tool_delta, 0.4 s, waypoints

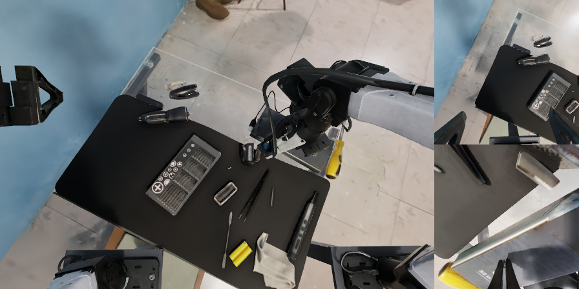R 210 539 181, 4 100 -6, -39 7 92, 2. L -265 271 159, 1 87 48, 100 -1 -1, 92. Camera 587, 1 95 32, 100 -2 0

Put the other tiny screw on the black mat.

R643495459492501501498 L500500500
